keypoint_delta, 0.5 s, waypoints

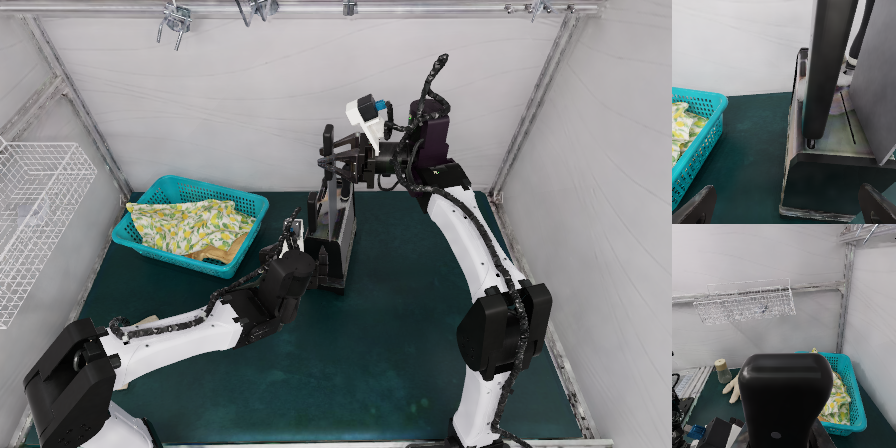R -16 448 541, -100 4 7, 7 8 99, 30. L -74 660 493, 9 32 94, 100 0 -10, 92. Camera 878, 0 76 65, 100 -1 0

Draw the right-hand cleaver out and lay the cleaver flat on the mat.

R499482425503502529499496469 L404477513546507462546525505
